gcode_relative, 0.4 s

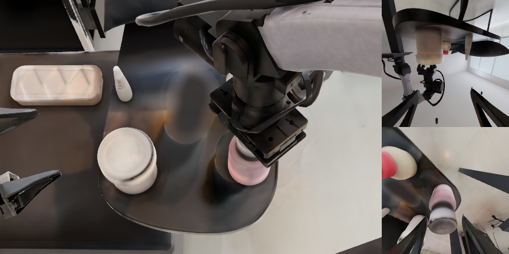R 219 -124 719, -3 -2 -100, -94 -34 4, 61. L 303 141 730, 13 -97 -18, 99 14 -1, 90. Camera -5 9 1328, 40 -9 -91, -32 -95 -5

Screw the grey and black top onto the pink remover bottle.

T1 G91 G1 X-25.9 Y-12.4 Z61.0 A-0.2 B0.4 C0.0 S62.0
T2 G91 G1 X0.0 Y0.0 Z0.0 A0.0 B0.0 C0.0 S91.8
